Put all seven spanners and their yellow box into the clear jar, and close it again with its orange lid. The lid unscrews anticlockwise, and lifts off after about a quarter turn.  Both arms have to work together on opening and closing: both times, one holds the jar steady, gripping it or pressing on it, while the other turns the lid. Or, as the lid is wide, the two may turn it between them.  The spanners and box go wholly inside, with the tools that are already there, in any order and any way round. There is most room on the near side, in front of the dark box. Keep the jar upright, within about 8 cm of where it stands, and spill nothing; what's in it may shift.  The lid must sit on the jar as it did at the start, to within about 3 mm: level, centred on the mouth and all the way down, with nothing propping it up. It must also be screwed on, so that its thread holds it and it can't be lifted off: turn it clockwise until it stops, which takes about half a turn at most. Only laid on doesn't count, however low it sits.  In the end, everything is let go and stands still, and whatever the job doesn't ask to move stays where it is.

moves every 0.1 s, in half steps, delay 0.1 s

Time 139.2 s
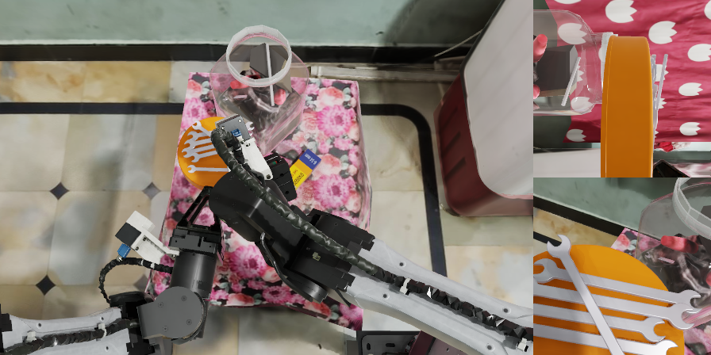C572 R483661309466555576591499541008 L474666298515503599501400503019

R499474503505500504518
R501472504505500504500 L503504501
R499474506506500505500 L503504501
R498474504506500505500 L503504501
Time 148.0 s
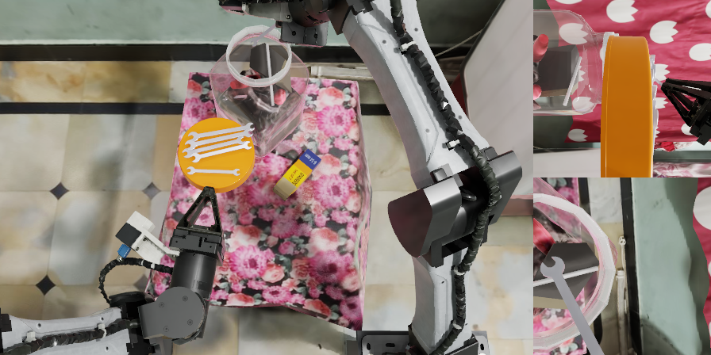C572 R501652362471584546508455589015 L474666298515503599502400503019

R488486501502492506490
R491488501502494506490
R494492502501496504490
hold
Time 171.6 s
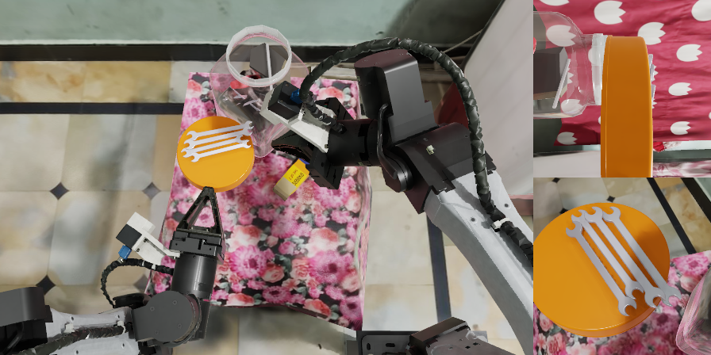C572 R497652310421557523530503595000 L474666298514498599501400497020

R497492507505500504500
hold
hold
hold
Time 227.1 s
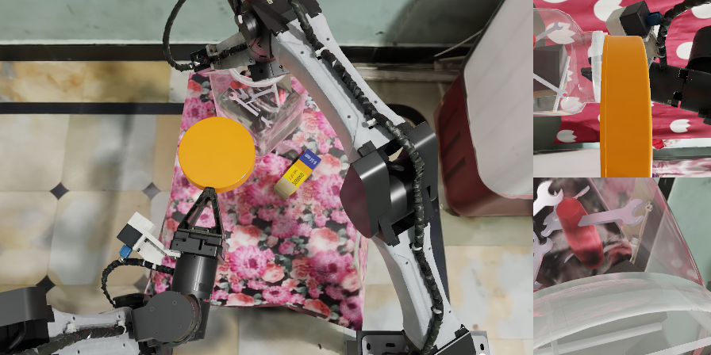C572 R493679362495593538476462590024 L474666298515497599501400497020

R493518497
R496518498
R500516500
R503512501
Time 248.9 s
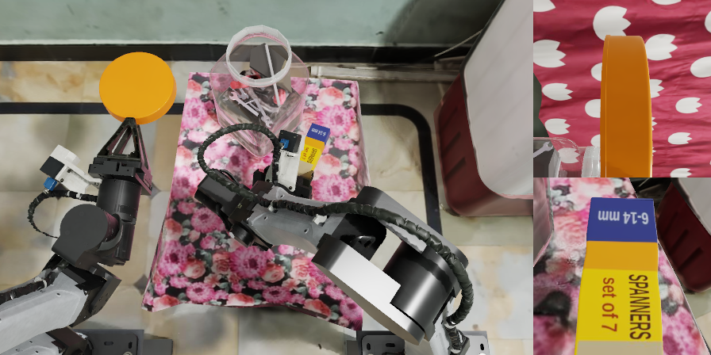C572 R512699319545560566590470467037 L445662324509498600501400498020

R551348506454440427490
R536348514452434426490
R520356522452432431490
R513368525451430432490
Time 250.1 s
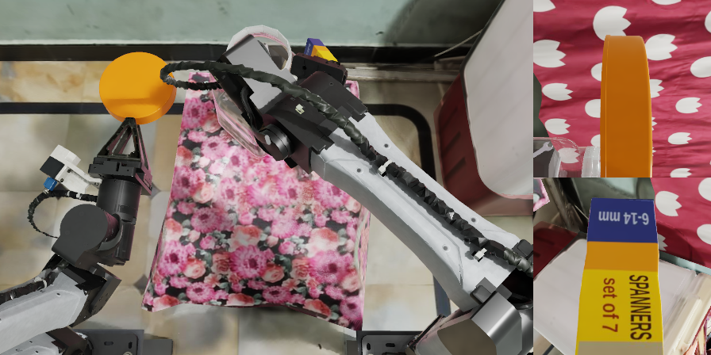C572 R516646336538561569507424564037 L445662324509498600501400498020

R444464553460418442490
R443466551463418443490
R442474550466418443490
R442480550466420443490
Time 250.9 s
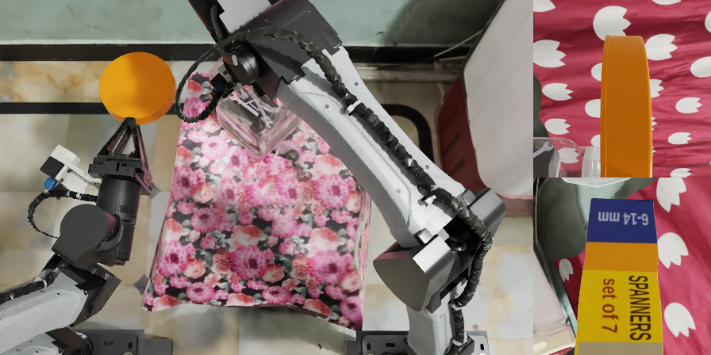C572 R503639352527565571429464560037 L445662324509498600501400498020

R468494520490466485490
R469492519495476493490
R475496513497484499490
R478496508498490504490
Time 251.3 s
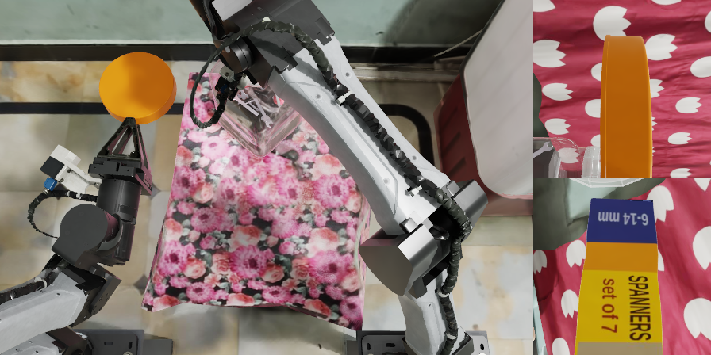C572 R501638354525566571419474552037 L445662324509498600501400498020

R481498504499492506490
R482498502500494507490
R482498502500494510490
R482498502500494510490
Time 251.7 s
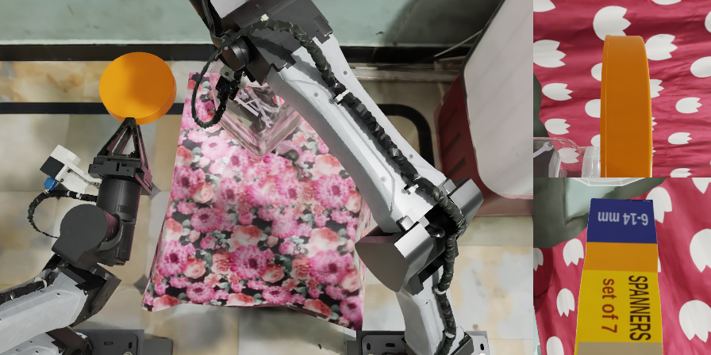C572 R501638354524566571418475551037 L445662324509498600501400498020

R483498504501494509490
R486496505502496506490
R491494504
R495496503
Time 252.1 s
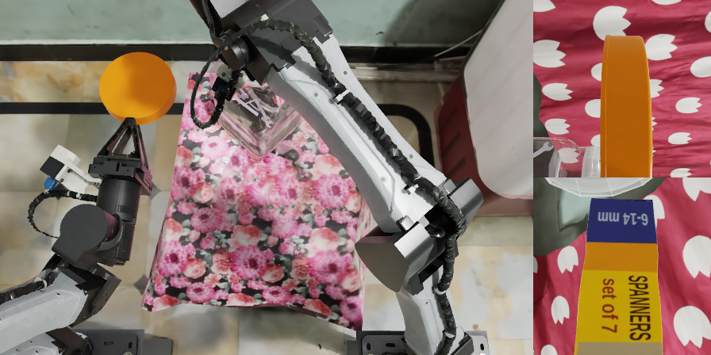C572 R499639354521567571418473550037 L445662324509498600501400498020

R498494504
R499494503
R499496503
hold
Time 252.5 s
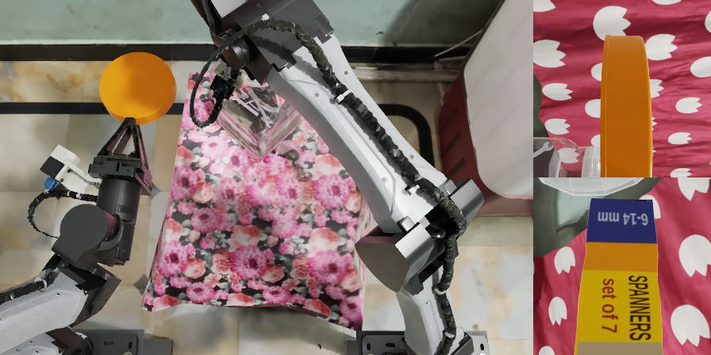C572 R499638355520567572418471549037 L445662324509498600501400498020

hold
hold
R502504499
R502504499
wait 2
R495520496493498505490
R488536496485496510490
R481560496476494514490
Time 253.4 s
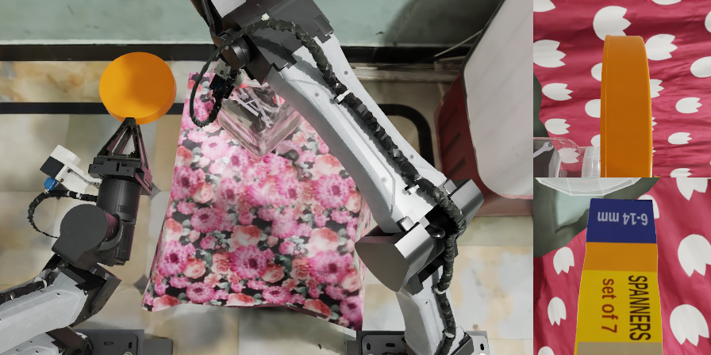C572 R498639355518568571418471549037 L445662324509498600501400498020

R478574496469494519490
R478584496466494518490
R479582495466494518490
R481576496469494519490
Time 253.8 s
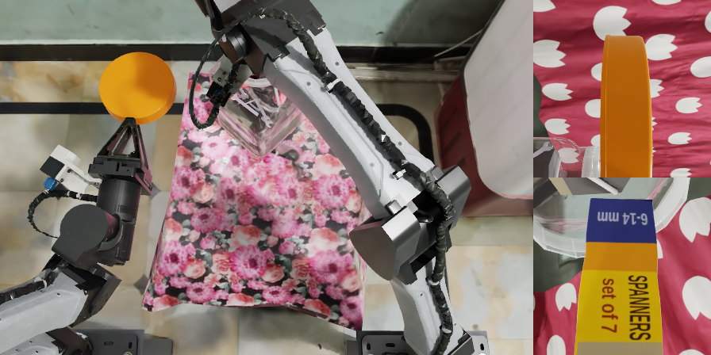C572 R495651356512578561418473550037 L445662324509498600501400498020

R482574498471494518490
R482572502475494513490
R482574505478494510490
R482568510483494507490
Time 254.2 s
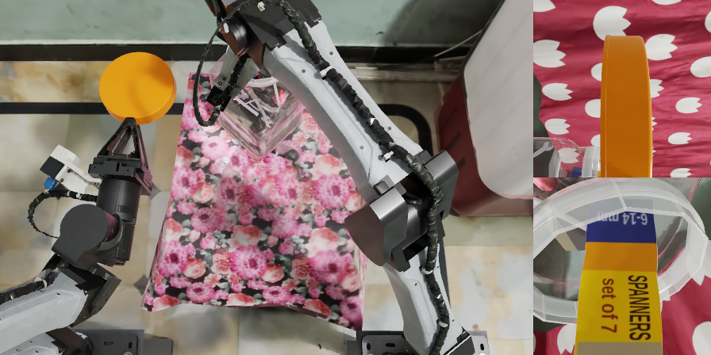C572 R493662357506586551418475552037 L445662324509498600501400498020

R484558511488494504490
R488550511489494502490
R491546508490494500490
R493538507493496500490
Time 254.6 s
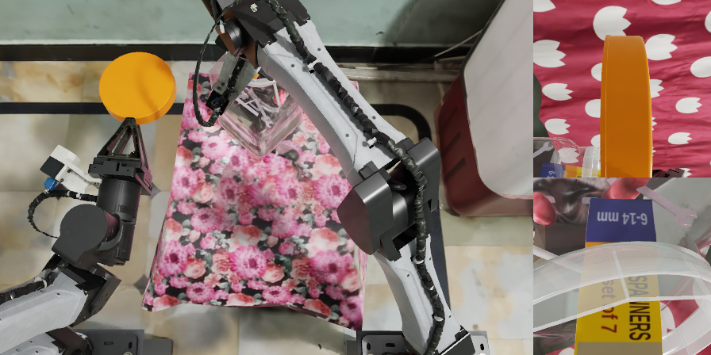C572 R492671359505589546417478551037 L445662324509498600501400498020

R493528507496496501490
R495518506
R495516503496498501490
R498514501496498501514
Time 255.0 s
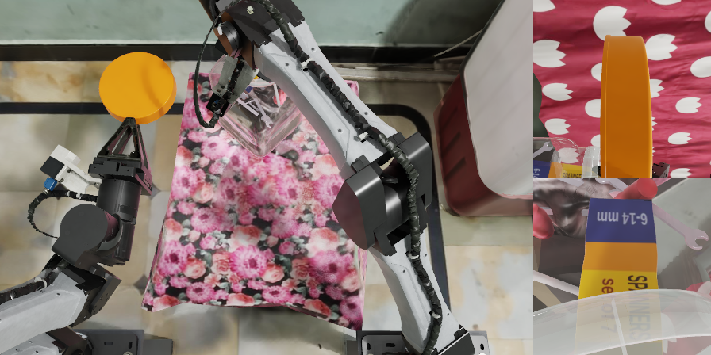C572 R491674360505589546416479551037 L445662324509498600501400498020

R497514499496500501509
R498514497496500501506
R498510497
R498508497
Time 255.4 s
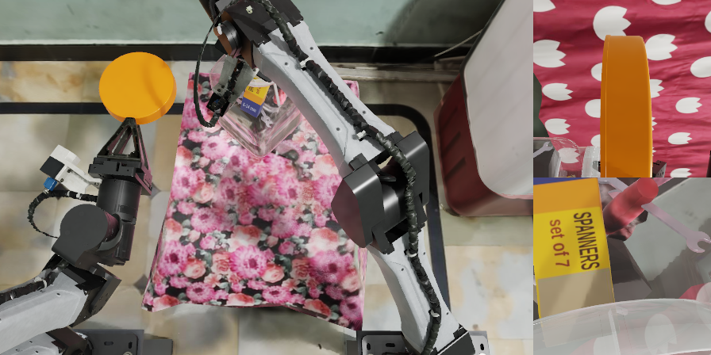C572 R491675361505589545416479551046 L445662324509498600501400498020

R498506497
R499504496
R499502496
hold
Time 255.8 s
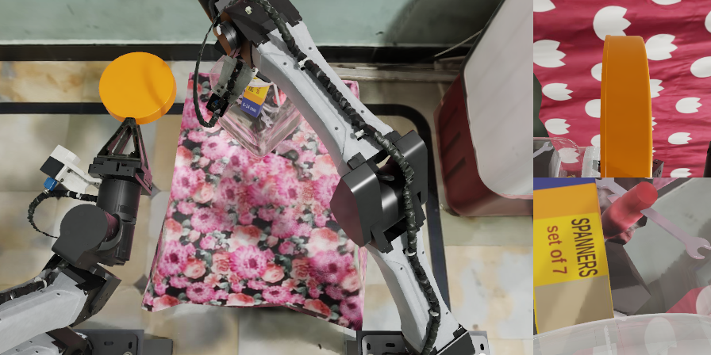C572 R491675361505589545416479551046 L445662324509498600501400498020

hold
hold
hold
R509486492502504499500
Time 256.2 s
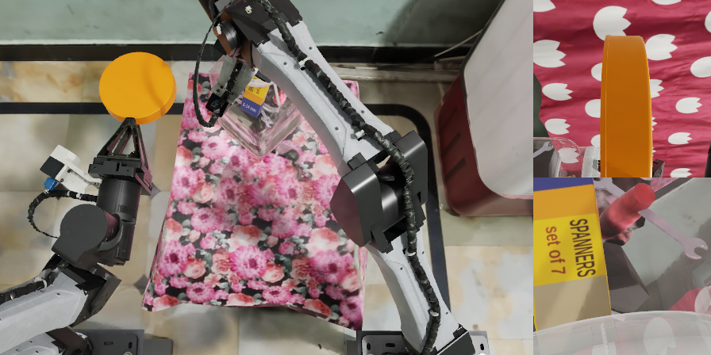C572 R491675361504589544416479550046 L445662324509498600501400498020

R516470484502506499500
R526436477509510499500
R533402470515514497500
R535368466523516499500
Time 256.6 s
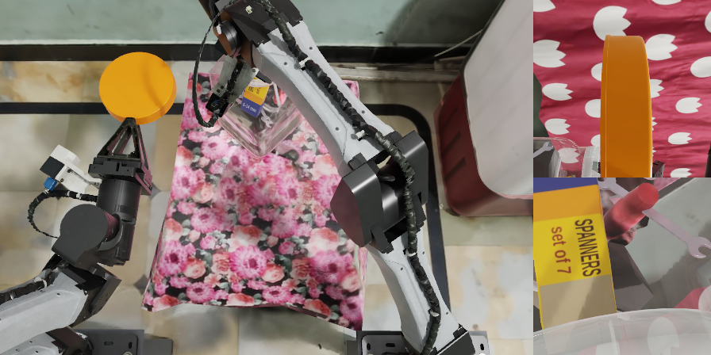C572 R492673359507589544418480553046 L445662324509498600501400498020

R532346466531518503500
R523362470521520524500
R510388469509522545500
R505424475491526567507 L509500503
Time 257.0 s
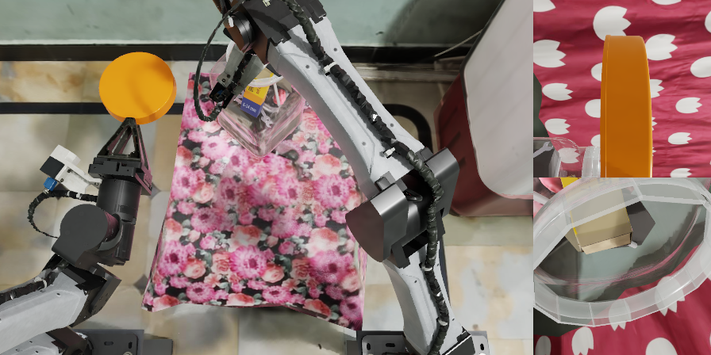C572 R496656355506586551424470558046 L445662324509498600501400498020

R504452478475526583507 L519500506499498498490
R514466488466528592508 L535498512499496498490
R512468489464526595500 L547488519502494496490
R505472487463524598505 L561482526504490495490
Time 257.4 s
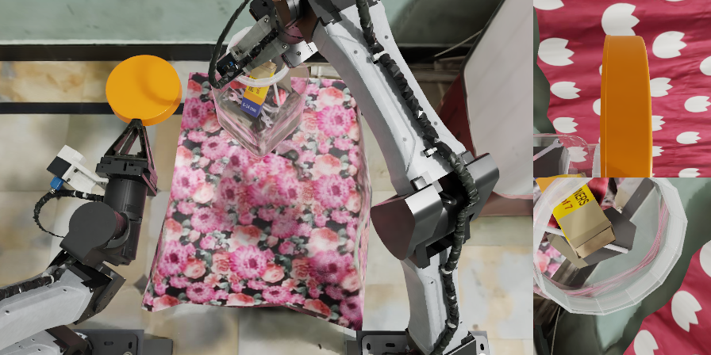C572 R502655356480590538450457575055 L449664325509501600503400501020

R495472486467520600500 L566482529504486495490
R495476489467518600500 L578480536505484494490
R497476495470516601500 L585478539505480494490
R502482499472516600500 L589482541504480495490
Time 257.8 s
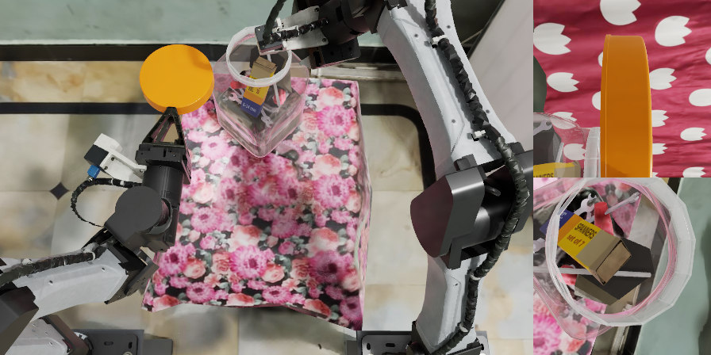C572 R508660355447582524483462591058 L463663331506500600502400500020

R506490498470514598500 L591484537501478494490
R509494499473514594500 L589492538501478497490
R510492500474512593500 L591500537497478499490
R508500502476512585500 L583508533496480501490
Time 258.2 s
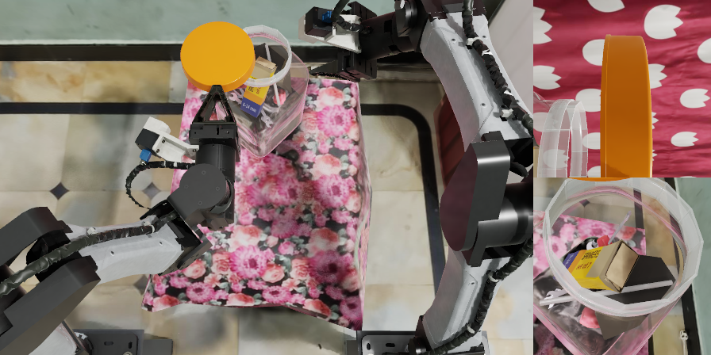C572 R514669355421558518509482598058 L481660338498497600499400497020

R507510503477512576500 L575510528495482503490
R486516505483508553500 L562510523495484503490
R467520506489504534500 L554512519493486505490
R461510507496500519500 L541512513493490505490
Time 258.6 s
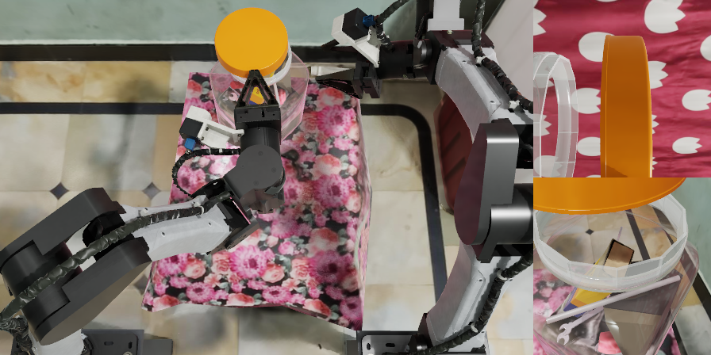C572 R516675355410537521522499598058 L492660343491498600498400498020

R460504501499498513500 L535512508495492503490
R456504499500496510500 L521514502495494503490
R454508497500496507500 L514514500495496503490
R458512495499496506500 L509512496
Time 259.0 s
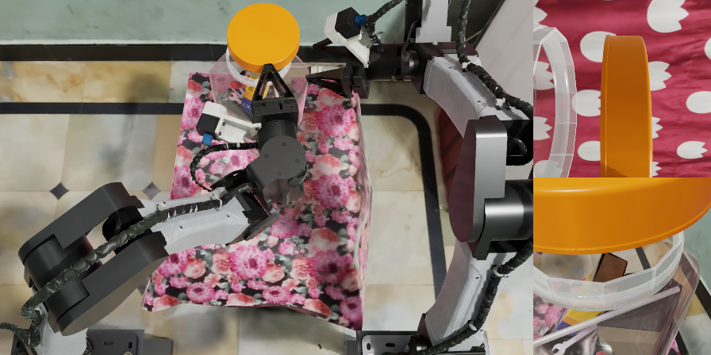C572 R511676357408534521523501597058 L495660345489499599499400499020

R459512494499496506500 L509508496
R467510494 L509506496
R471508493 L511506498
R478510493 L511506498
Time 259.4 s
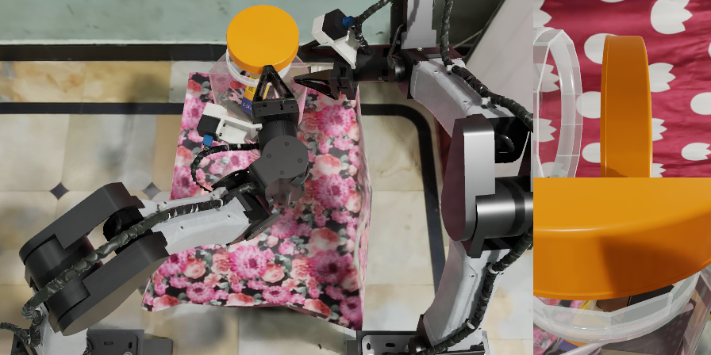C572 R507677357408533520521502598058 L496661344488500599500400499020

R481512494503498501500 L506506498
R487516495 L502506499
R488522494
R489526491
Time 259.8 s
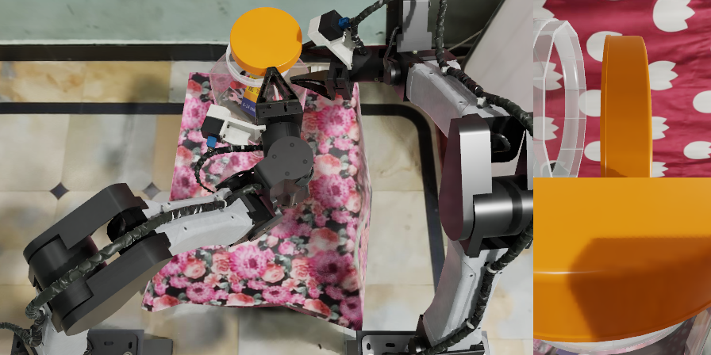C572 R506678357408533520522501598058 L496661344488500599500400500020

R489528491
R490528490
R490528490500496500500
R490520490
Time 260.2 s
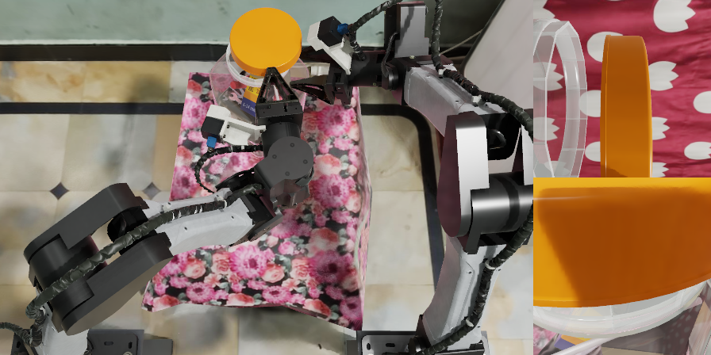C572 R506682356408533520521502598058 L496662344488500599500400500020

R490514492
R490514492
R490514492
R490514492
R490514492
R490514492
R490512492
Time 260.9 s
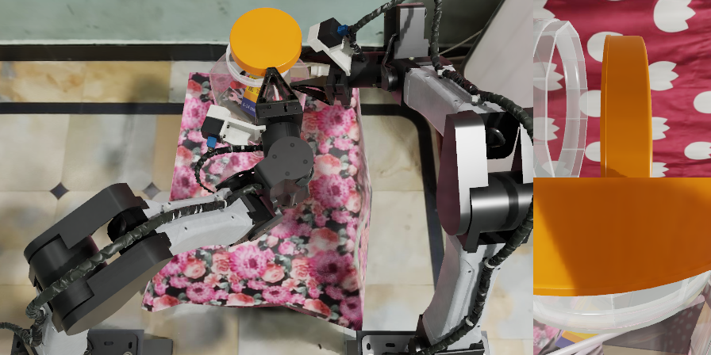C572 R506682356407532519521502598058 L496662344488500599500400500020

R493512493
R493514493
R493512493
R493512493
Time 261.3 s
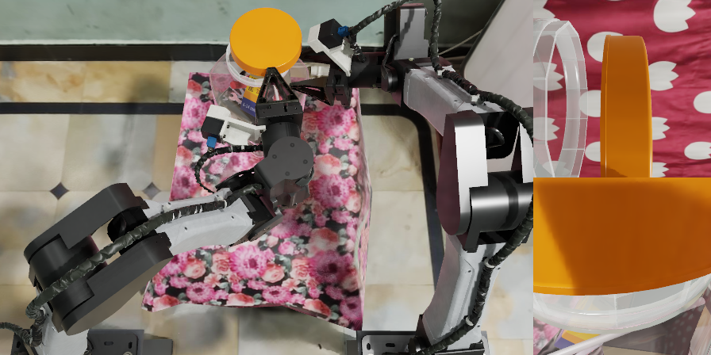C572 R506682356407531519520501598058 L496662344488500599500400500020

R494512495
R494512495
R494512495
R494512495
R494512495
R494512495
R494514495 L495500503
R494516495 L492500506
R494518495 L488502508
R494520495 L488502508
R494520495 L486506507498500504490
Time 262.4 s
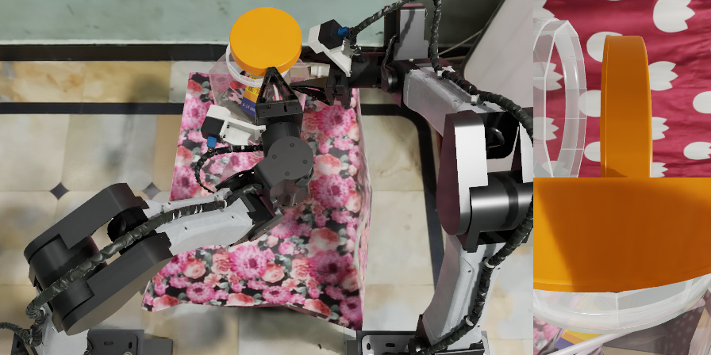C572 R506682356407531519520500598058 L497661344488500599500400500020

R494520495 L484508509495500506490
R494520495 L486514507491500511490
R495520493 L487520506487500516490
R495520493 L489522505486500515490
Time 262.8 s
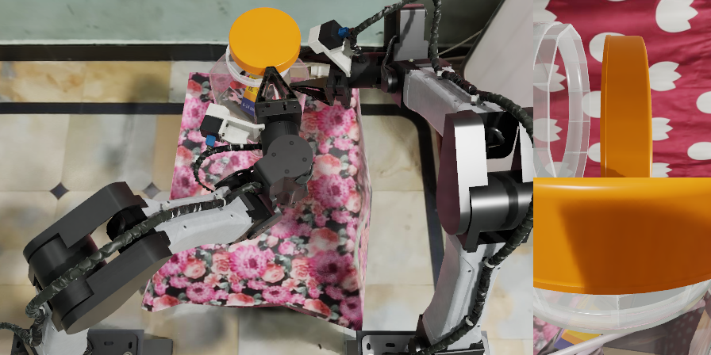C572 R506682356407531519520500598058 L496663345488502599503400502020

R494518495 L489520505487500514490
R495520493493500497500 L489514505491500508490
R494520495493500497500 L488508504493500505490
R494518495493500497500 L486504500
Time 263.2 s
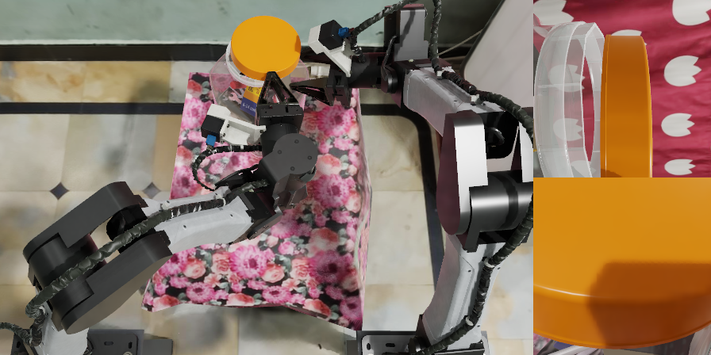C572 R506682356407530519520500598058 L496666345489506599508401507020

R494518495493500497500 L483506497
R495518493493500497500 L479506495498498501490
R495518493493500497500 L476508490
R495520493493500497500 L476512490502500496490
R494518495493502497500 L479516490505500494490
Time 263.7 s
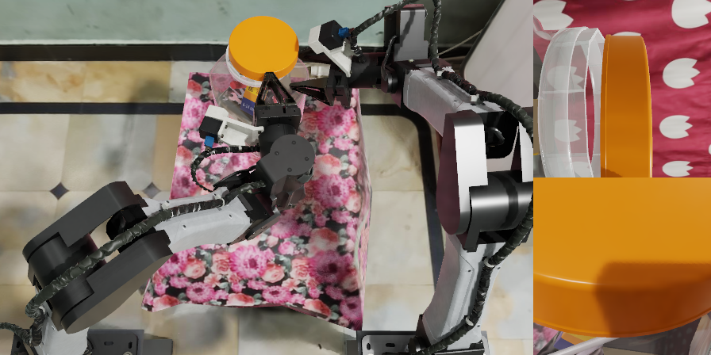C572 R506682356407530519520500598058 L495667345488505599506400505020

R494520495493502497500 L487520492509500492490
R494518495493502497500 L491524494510500490490
R495518493493502497500 L493522497507498493490
R495518493492502496500 L494518499507498495490
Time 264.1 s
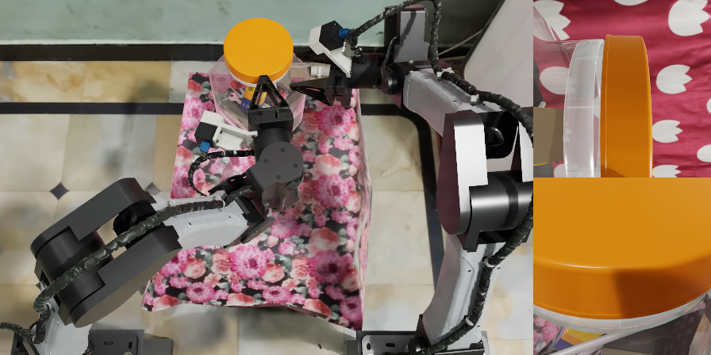C572 R506682356406529519519499598058 L493670345488501599501400501020

R495520493492502496500 L497510499505500497490
R495520493492502496500 L497508499
R494520495492502496500 L498510501
R495520493492502496500 L501512502498500504490
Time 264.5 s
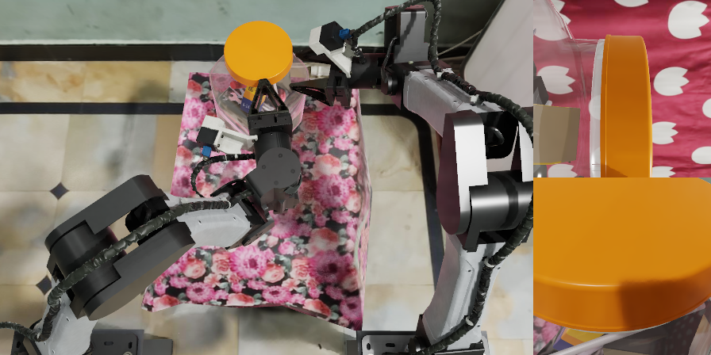C572 R506682356406529519519498598058 L493671345488499599498400499020

R495520493492502496500 L501512502
R495520493491502494500 L500508500
R495520493491502494500 L501504502
R495520493491502494500 L501504502
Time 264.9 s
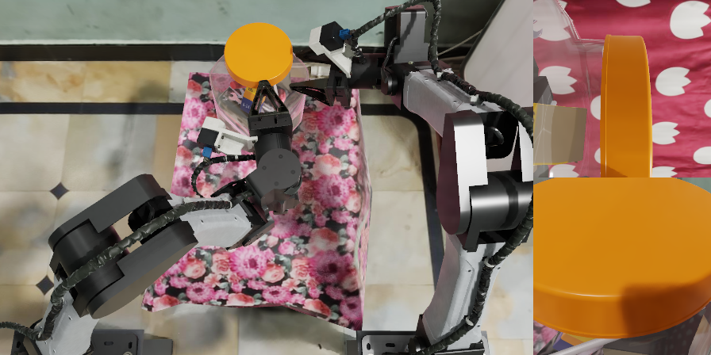C572 R506682356406529519519498598058 L493672345488500599498400499020

R495518496492502496500 L501504502
R495518496492502496500 L503504501
R494518495492502496500 L503504501
R494518495492502496500
R495518493491502494500
R495520493491502494500
R494520495491502494500
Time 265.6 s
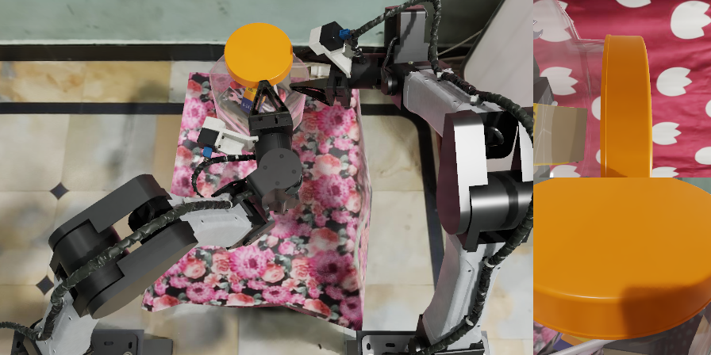C572 R506682356406529519519498598058 L493672345487500599499400500020

R495518496492502496500
R495518496492502496500
R497510495492502496500 L500502500500500500516
R498502494492502496500 L500502500500502500516
R507490493492502496500 L500502500500500500515
R518478490492502496500
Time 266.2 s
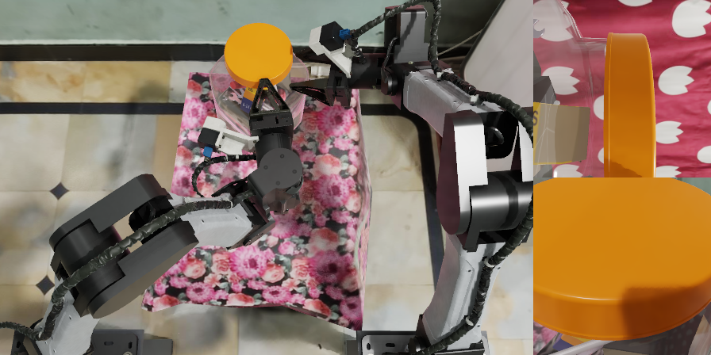C572 R506682356406529519519498598058 L494673345488500599500400500034

R531466486490504492500 L497500495
R548454481489506491500 L496502491498498501500
R551428472483514483500 L496506491497494502500
R551398465480522478500 L493510493494492502500
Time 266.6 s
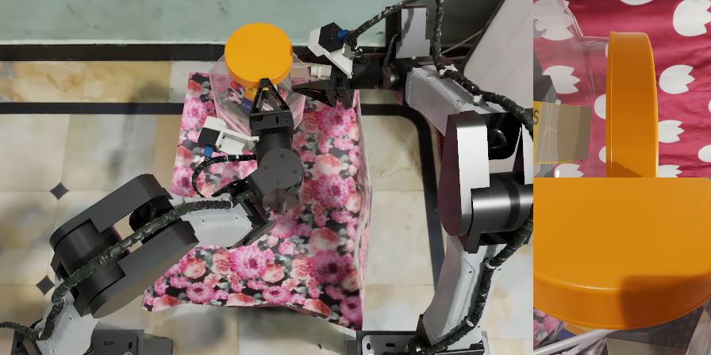C572 R508682354409536518520501598059 L494673345488501599501400501035

R534358462480530468500 L493508493492488503500
R523330467483538458500 L493504493491484501500
R509326467482546449500 L494502495488482501500
R503340459476550444500 L494500492488482501500
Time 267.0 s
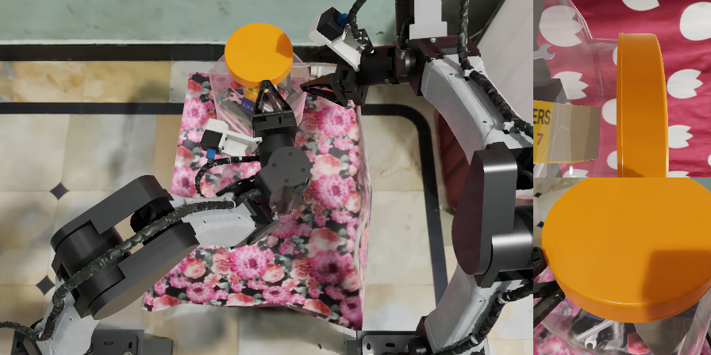C572 R509665349421556525533504594059 L494674344483504598502400504035

R510380454470554446500 L495498493490486500500
R521412454469556448500 L494494492493488500500
R534440455471554454500 L494492495494492499500
R538446459476550461500 L497488495
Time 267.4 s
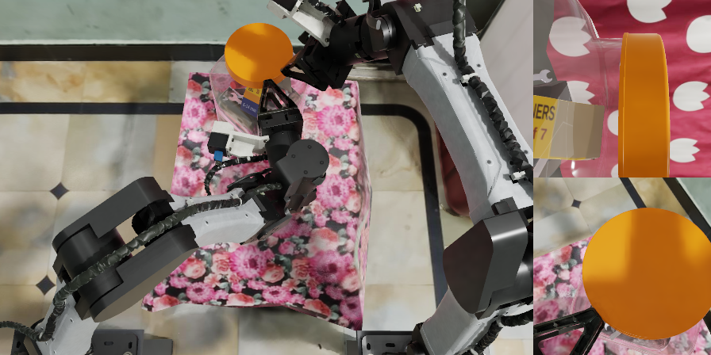C572 R504652343445578529549502587059 L495674344477507597500400507035

R537454472482542471500 L494488499
R535464481487536477500 L495488503500500500500
R534472486491528487500 L493488505
R530470491497522495500 L492488503
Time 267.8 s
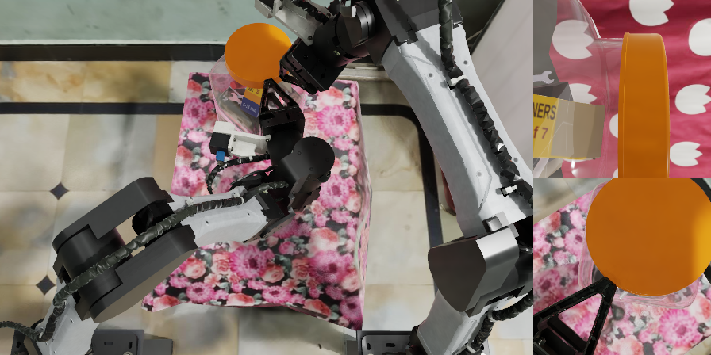C572 R505650340462588528560500580059 L495674345477508597501400508035

R525462497501516502500 L496488501
R519458504506512505500 L496486501
R516456506507510507500 L496488501
R513456505508510509500 L496486501
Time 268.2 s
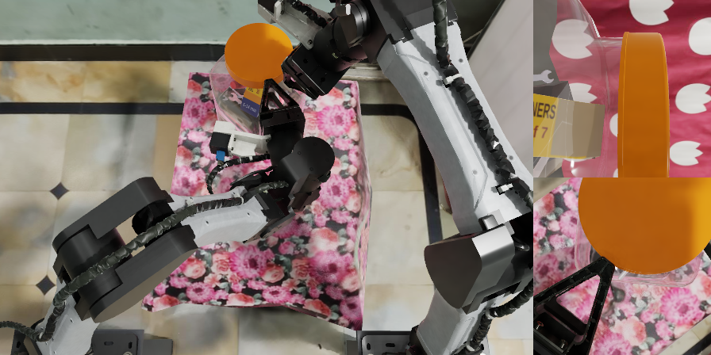C572 R507650339466590527563501578059 L495674345477508597501400508035

R512460506508508509500 L493488500
R508468502507506507500 L494488499
R508470502506504505500 L494488499
R504472499506502505500 L493488500
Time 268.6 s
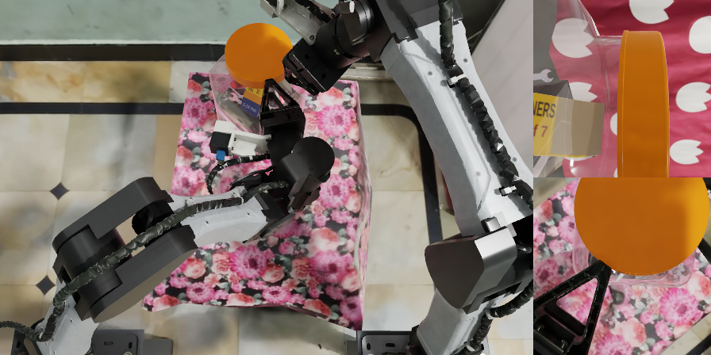C572 R508648339465589529565501576059 L496674345478508597501400508035

R501480497505500504500 L493488500
R499492496 L493490500
L494492502
R498508501 L494496502
